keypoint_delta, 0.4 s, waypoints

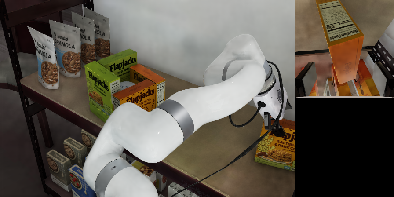R 385 583 742, 57 82 5, 38 -31 87, 88. Camera 744, 0 56 83, 100 0 0

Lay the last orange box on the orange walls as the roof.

R521532500497501495502499503
